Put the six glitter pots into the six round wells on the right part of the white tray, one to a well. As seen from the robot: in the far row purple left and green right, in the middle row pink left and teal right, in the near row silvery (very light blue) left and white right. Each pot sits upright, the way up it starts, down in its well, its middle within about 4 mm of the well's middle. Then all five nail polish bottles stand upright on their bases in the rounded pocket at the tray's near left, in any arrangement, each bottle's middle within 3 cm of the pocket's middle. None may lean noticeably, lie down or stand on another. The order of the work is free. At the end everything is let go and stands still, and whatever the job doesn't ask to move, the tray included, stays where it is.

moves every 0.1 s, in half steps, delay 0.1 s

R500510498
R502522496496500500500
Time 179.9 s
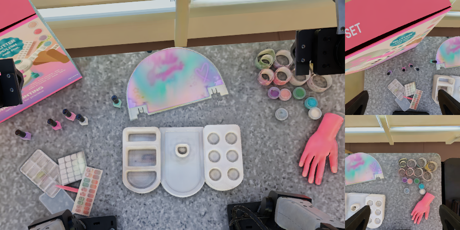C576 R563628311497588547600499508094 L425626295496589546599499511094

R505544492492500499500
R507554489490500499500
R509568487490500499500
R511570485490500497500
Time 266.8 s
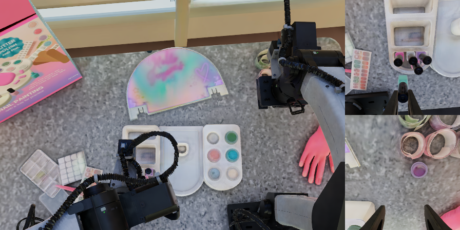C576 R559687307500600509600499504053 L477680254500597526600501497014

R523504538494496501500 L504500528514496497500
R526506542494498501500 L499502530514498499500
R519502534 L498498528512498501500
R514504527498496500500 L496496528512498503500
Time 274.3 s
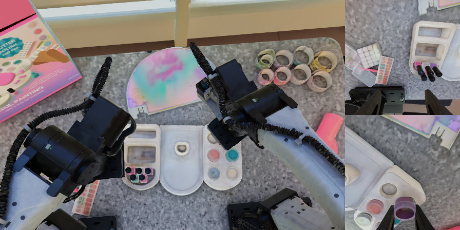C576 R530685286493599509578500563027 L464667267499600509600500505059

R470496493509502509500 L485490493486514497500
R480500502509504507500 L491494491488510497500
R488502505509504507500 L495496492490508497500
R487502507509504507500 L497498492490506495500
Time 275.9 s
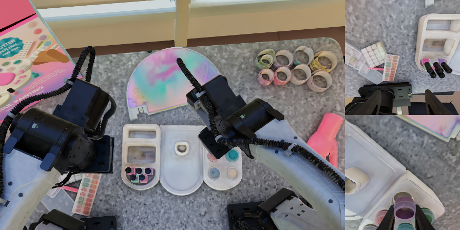C576 R525689284490599512577500564027 L460668268501600499600499499059

R498496504
R500498502
hold
hold
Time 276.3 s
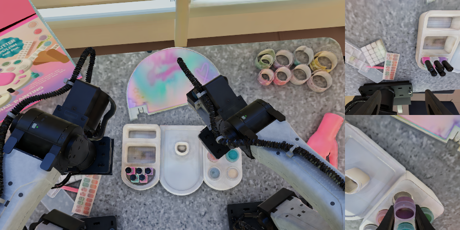C576 R525689284489599513577500564027 L460668267501600498600499499059

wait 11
R496500500
R494504497
R496506498
R498508498
R498512496
R501514492
R503516490
R505518488
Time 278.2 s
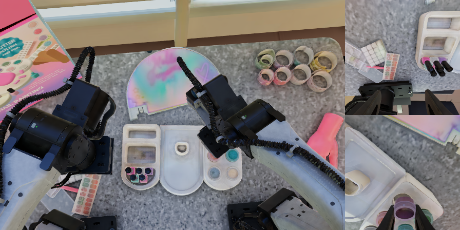C576 R524689285489598514577500564027 L460667267501600498600499499059

R505520486
R507522485
R507522485
R507522485
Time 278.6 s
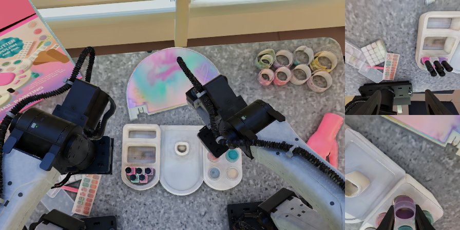C576 R524689285488598514577500564027 L460667267501600498600499499059

R505520484
R505518484
R507518485
R507518485
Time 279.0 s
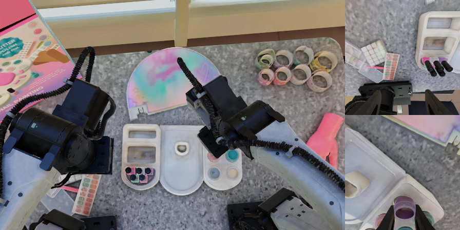C576 R524690285488598514577500564027 L460667267501600498600499499059

R505514488
R503506494
hold
hold
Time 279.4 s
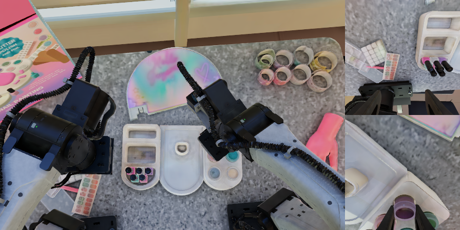C576 R525691283489599513577500564027 L460667267501600498600499499059

R502502498500500498514
R502502498500500498511
R502500498500500500506
hold
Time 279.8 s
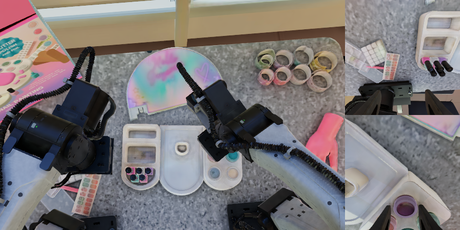C576 R525692283489599513577500564038 L460667267501600498600499499059

hold
hold
R500490500
R500480500
R502458500498500498500
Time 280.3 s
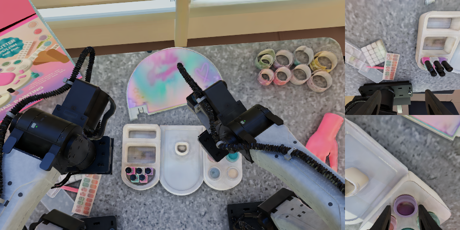C576 R525691283489598513577500564037 L460667267501600498600499499059

R500438504498500498500
R505408507495500493500
R516394505491500491500
R546390506483500486522
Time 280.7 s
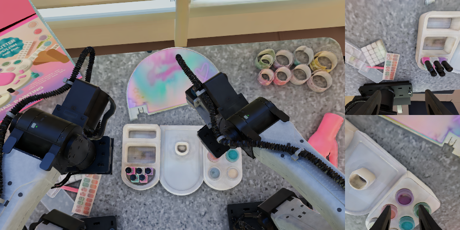C576 R524682285488598514577500564037 L460667267501600498600499499059

R574396505478498482522
R586434500474496480512
R577470491474490482500
R562494485475488484500
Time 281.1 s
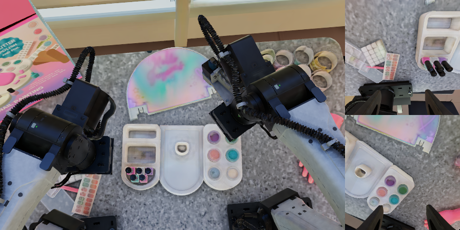C576 R532666290492599512580499559058 L460667267501600498600499499059

R549496490481486488500
R536492499487488491500
R530490503491488493500
R522496502491490493500
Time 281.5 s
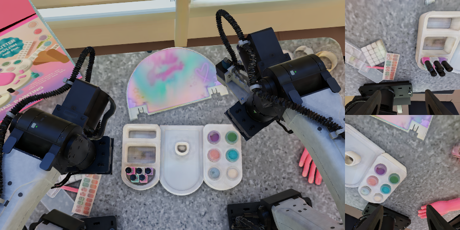C576 R539667289496600505579500561058 L460667267501600498600499499059

R520502502491492493500
R520506502491492493500
R520510504493494493500
R520512504493494493500
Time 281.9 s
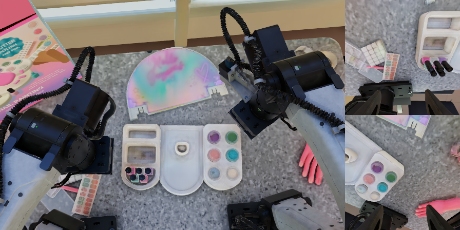C576 R541667290497600504578500562058 L460667267501600498600499499059

R516512501493494493500
R514510501492494495500
R510510501492494495500
R510510499492496495500
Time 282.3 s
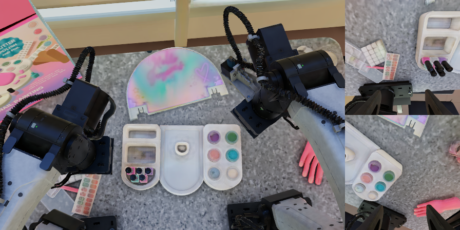C576 R543667290497600503578500562058 L460667267501600498600499499059

R508510499492496495500
R508510499492496495500
R508508499494496495500
R506504499
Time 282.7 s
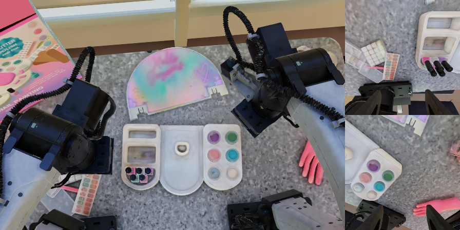C576 R543668290498600501577501563058 L460667267501600498600499499059

R504500496
hold
hold
hold
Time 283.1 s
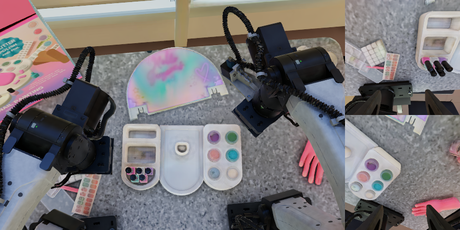C576 R544668290499600501577500564059 L460667267501600498600499499059

hold
hold
hold
hold
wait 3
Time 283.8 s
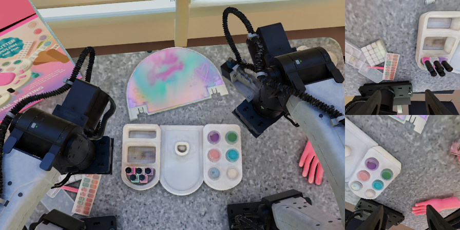C576 R544668290499600500577500564059 L460667267501600498600499499059

hold
hold
hold
hold
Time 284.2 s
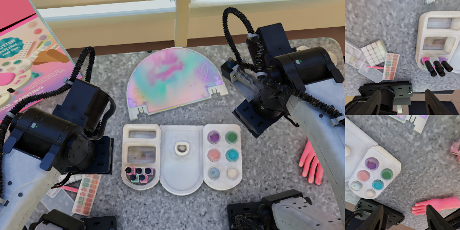C576 R544668290499600500577500564059 L460667267501600498600499499059

hold
hold
hold
hold
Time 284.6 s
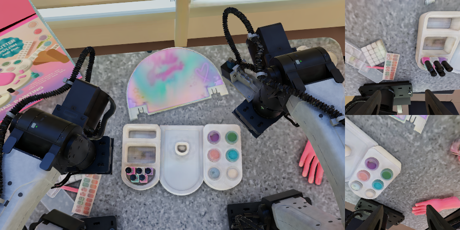C576 R544668290499600500577500564059 L460667267501600498600499499059

done
